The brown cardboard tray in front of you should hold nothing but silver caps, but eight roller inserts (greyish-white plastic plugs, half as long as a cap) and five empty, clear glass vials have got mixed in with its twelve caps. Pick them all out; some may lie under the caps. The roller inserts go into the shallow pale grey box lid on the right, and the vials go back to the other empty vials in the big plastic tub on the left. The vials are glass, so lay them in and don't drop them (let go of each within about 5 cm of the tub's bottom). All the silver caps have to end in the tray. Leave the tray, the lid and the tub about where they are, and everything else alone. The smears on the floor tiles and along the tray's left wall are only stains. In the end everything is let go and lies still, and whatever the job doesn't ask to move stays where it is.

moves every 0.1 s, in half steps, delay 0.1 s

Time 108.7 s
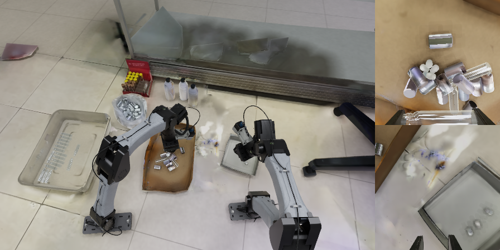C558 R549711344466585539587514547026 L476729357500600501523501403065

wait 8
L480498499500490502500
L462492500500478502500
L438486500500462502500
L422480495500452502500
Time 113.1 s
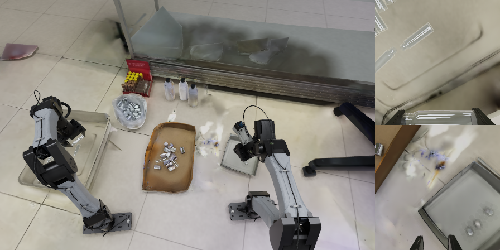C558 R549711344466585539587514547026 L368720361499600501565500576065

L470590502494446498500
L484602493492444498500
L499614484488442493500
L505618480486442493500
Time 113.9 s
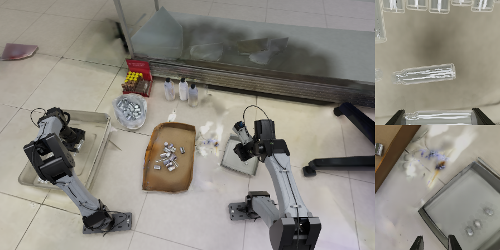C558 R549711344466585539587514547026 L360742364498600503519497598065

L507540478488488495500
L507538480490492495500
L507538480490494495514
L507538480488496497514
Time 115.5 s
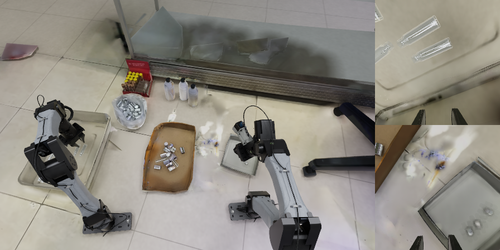C558 R549711344466585539587514547026 L369727360503600495559502581027

L583468487506560504500
L585478487504560504500
L583480487506558504500
L581478491508558504500
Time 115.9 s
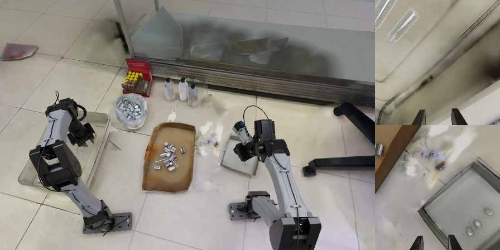C558 R549711344466585539587514547026 L384723358502600496581501558027

L579478491508558504500
L579482491508558504500
L579486489508558502500
L579486489508558502500
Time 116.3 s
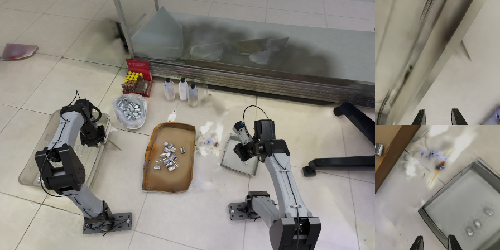C558 R549711344466585539587514547026 L397723356501600496594500534027

L579488489510558503500
L581488491510556503500
L581490489508556502500
L579492489508556502500
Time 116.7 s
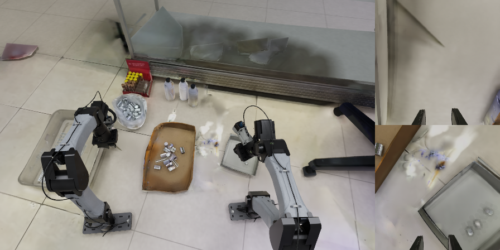C558 R549711344466585539587514547026 L410724354500600496600500507027

L579494487508556502500
L577494487508556500500
L577494489508556500500
L577494489508556500500
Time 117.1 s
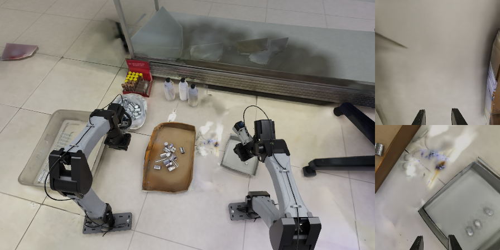C558 R549711344466585539587514547026 L423726352500600496598499480027

L553490491508542500500
L549492491508538500500
L547494493508536500500
L551494491506538500500
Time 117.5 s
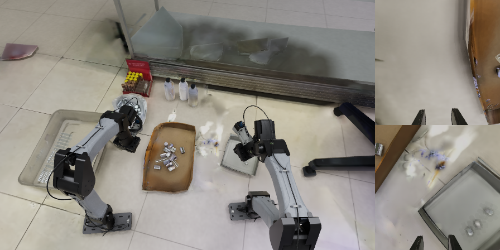C558 R549711344466585539587514547026 L433727351500600498592499461027

L535494492506528500500
L528496496504524500500
L526496496504522500500
L530498496504524502500
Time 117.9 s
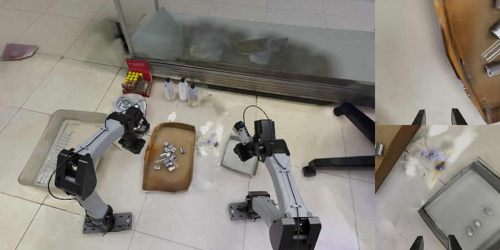C558 R549711344466585539587514547026 L438727350500600499587499450027

L528498498504522502500
L526498500504522502500
L524500499504520500500
L526498502504520500500
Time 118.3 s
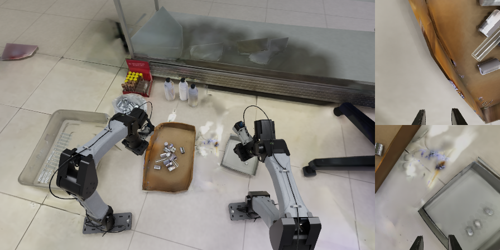C558 R549711344466585539587514547026 L441728348500600499583499444027

L524498501504518500500
L518498501504514500500
L514494505504512500500
L510494505504510500500
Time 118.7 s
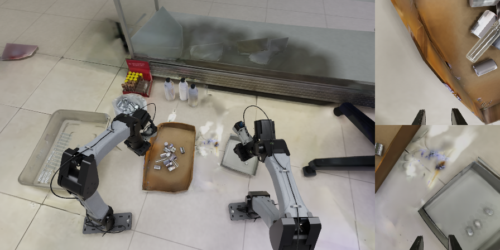C558 R549711344466585539587514547026 L443728348500600499580499440027

L510494505504510500500
L510494503504508500500
L510494505504506500500
L506494506
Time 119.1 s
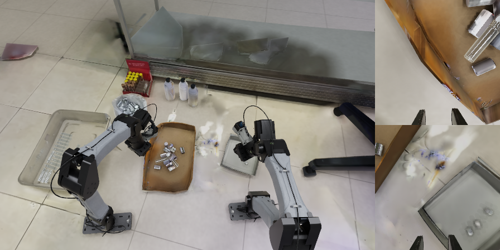C558 R549711344466585539587514547026 L444728348500600499578500438027

L504494506
L502494506
L502494506
L502494504
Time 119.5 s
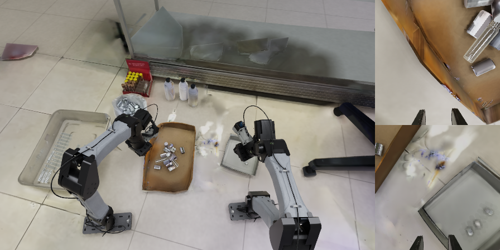C558 R549711344466585539587514547026 L444728348499600500578500437027

L502496502
hold
L526506496500516500500
L553512491500532500500
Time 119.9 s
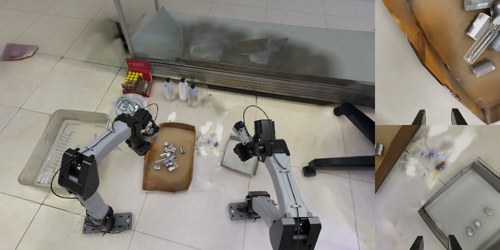C558 R549711344466585539587514547026 L445728348499600501577501436027

L569524488500544500500
L565534488498546502500
L539528490496532502500
L526532494498528502500
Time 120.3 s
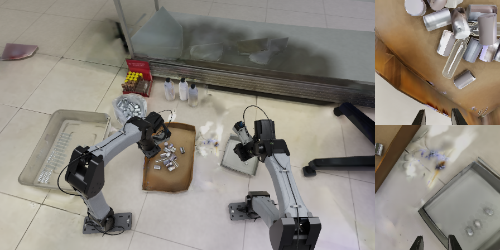C558 R549711344466585539587514547026 L456731347500600501562501421027

L520534497500526500500
L518540493498528502500
L509540485494524504500
L499542480492518505500
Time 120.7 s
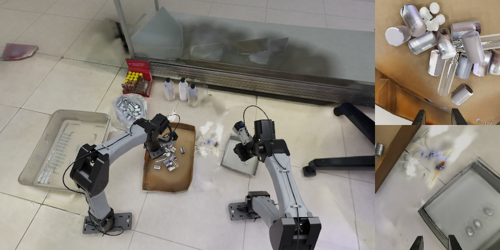C558 R549711344466585539587514547026 L461734348502600505550503414027

L495542480492512505500
L491542477490508505500
L491542477490506505500
L489534477492504505500
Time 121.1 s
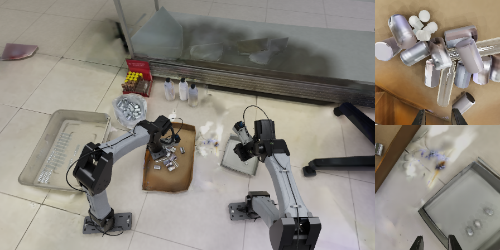C558 R549711344466585539587514547026 L462737348502600505545503411027

L487534477492504505500
L487534479492502505500
L485534479492500505500
L485534479492500505500
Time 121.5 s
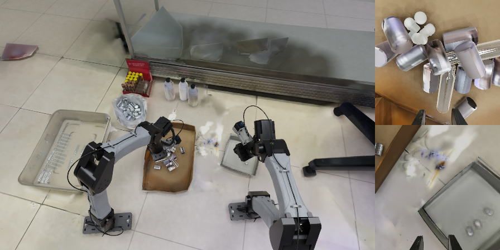C558 R549711344466585539587514547026 L463739348502600505543503410027

L485528477490500505500
L485526477490500505500
L485524479492500505500
L485522479492500505500
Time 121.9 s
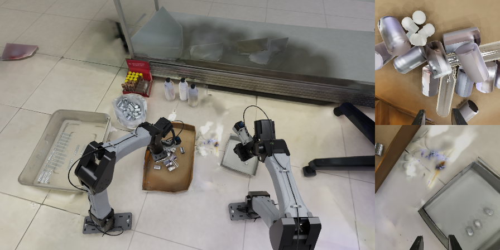C558 R549711344466585539587514547026 L463741348502600504543503410027

L485522479492500505500
L485522479492500505500
L489518483494500504500
L495510490
L498504496
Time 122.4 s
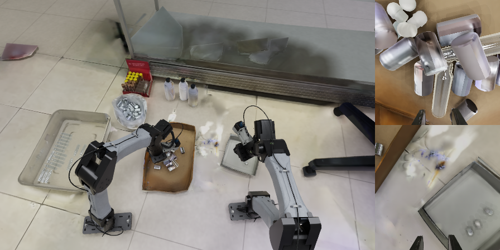C558 R549711344466585539587514547026 L461743346500600502543502410027

hold
hold
L496510496498500502500
L494518494
L494522494
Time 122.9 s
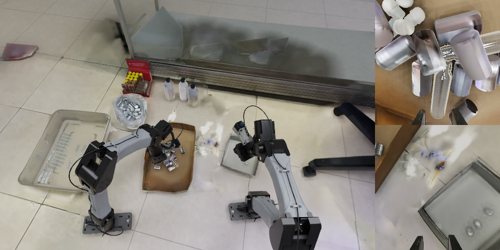C558 R549711344466585539587514547026 L461743346500600501543501410027

L498520498
L500516500
L502516502
L502512502
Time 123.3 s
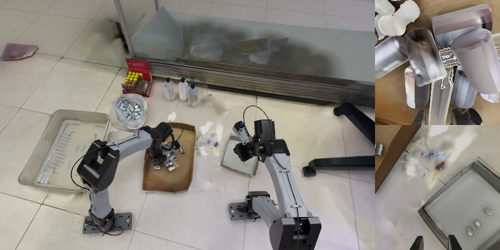C558 R549711344466585539587514547026 L461747345499600500543501410027

L502510504
L502504502
L502500502502500498500
hold
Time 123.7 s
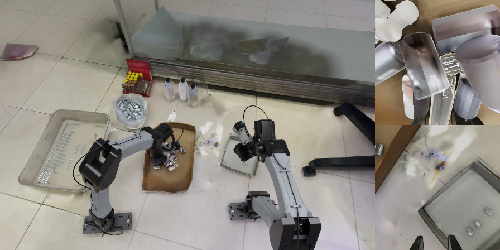C558 R549711344466585539587514547026 L461749345499600500543500410027

hold
L502498502502500498483
L502498502502500498483
L500498500500500498492
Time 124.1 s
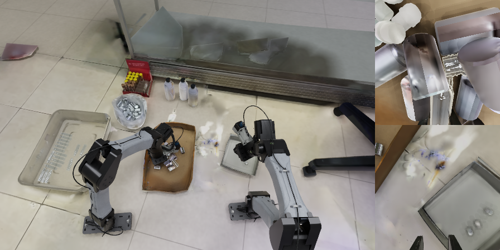C558 R549711344466585539587514547026 L461749346499600501543501410017

L500498500500500500494
L500498500500500500494
L500498500500500500494
L500498500500500500504
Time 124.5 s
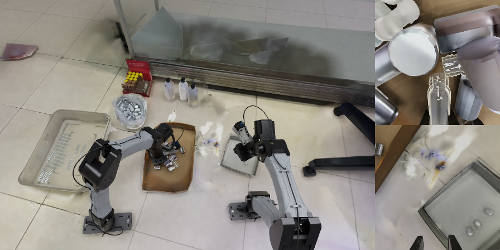C558 R549711344466585539587514547026 L461749346499600501543501410016

hold
L500480500
L498464500
L498426502
L499388510
L490378529513500491500
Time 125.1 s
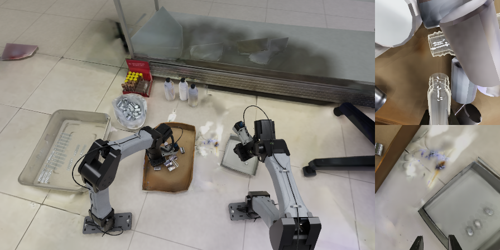C558 R549711344466585539587514547026 L459748342495600496543498410016

L476388537515500489500
L468426528510498493500
L474452526508498495500
L485464521508500495500
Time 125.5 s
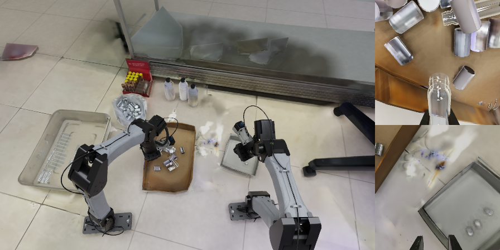C558 R549711344466585539587514547026 L455734344497600498543499409016

L485466517506500494500
L489466515506498494500
L493470514506498496500
L499472512506498496500
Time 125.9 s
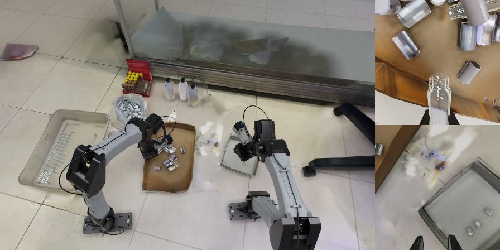C558 R549711344466585539587514547026 L453733345498600498542499409016

L499472512506498496500
L499472512506498496500
L499472512506498496500
L501474514506498494500
L501480512506498496500
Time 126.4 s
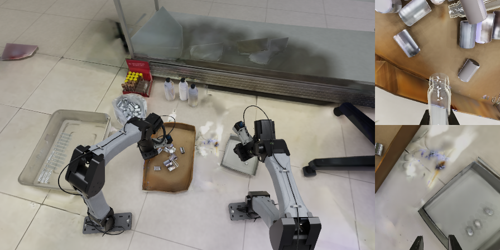C558 R549711344466585539587514547026 L453731345498600499542500409016

L500490506
hold
hold
hold
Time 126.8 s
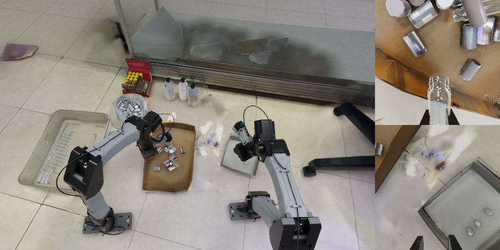C558 R549711344466585539587514547026 L453729347499600501542501409016

R480506503498498496474 L480492499500494500500
R458512505495494492474 L460486496500488500500
R439520512491494489493 L440478494500480500500
R435522518491496485500 L429480486498478500500
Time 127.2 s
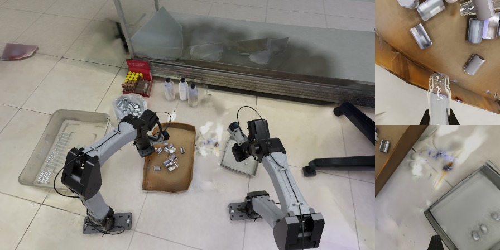C558 R543713343465587535584513552000 L449727347500600502547502412016

R432516524493500484500 L421486479494476502500
R456502525497504488500 L443500476492484504500
R454502527499504488500 L443504478494484502500
R444504529499502488500 L435504476492482502500
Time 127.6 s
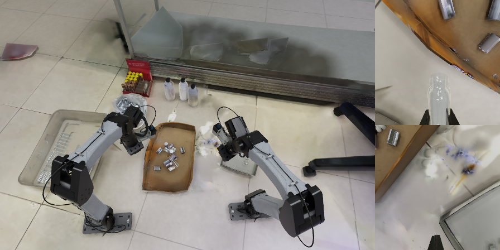C558 R532717344470592526582510557000 L438721348500600504557503418016

R426508530497496486500 L420500473492478504500
R448504527499500490500 L443502478494484502500
R446504529499500490500 L443508476492484502500
R438504528499498490500 L433512476492482502500
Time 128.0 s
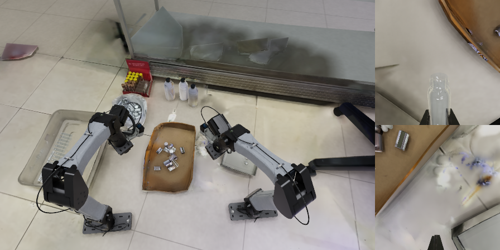C558 R522720346475595520579508561000 L427718346500600504567503426016

R422510529497494488500 L420512473490478501500
R445508523499498488500 L443512476492486502500
R445508521497498488500 L445514477492488502500
R439508522497496488500 L437518474492484502500
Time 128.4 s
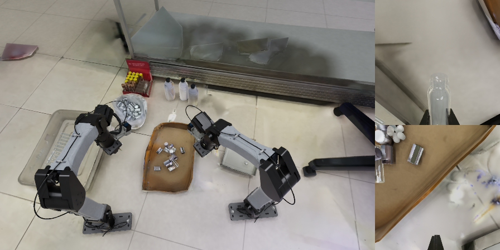C558 R511723349480597515576505565000 L415717345499600504576503435016

R422514525495492486500 L422518473490480501500
R445512519497496488500 L443518476490486499500
R443514521497496490500 L443520476492486500500
R439518522497494488500 L437520478492484500500
